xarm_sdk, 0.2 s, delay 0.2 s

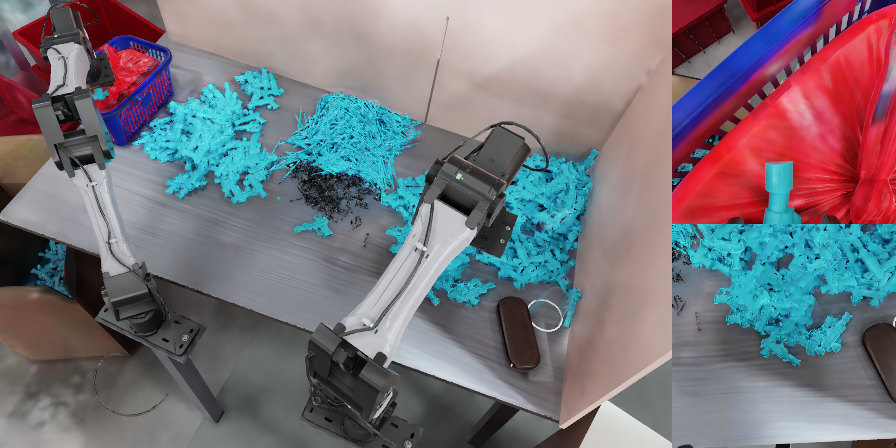R 274 -270 309, 46 3 -89, 0 -100 -3, 92. L 427 656 137, 41 42 -81, 72 -70 0, 37. Camera -234 -290 1001, 51 24 -83, 42 -91 0
right.set_servo_cartesian([273.8, -269.6, 308.8, -178.3, -27.4, -0.5])
right.set_gripper_position(850)
left.set_servo_cartesian([427.3, 656.4, 136.7, -179.8, -36.0, 45.7])
left.set_gripper_position(345)

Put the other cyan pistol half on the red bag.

right.set_servo_cartesian([273.8, -269.5, 308.8, -178.3, -27.4, -0.5])
left.set_servo_cartesian([423.7, 622.7, 179.3, -179.8, -37.3, 40.5])
left.set_gripper_position(436)
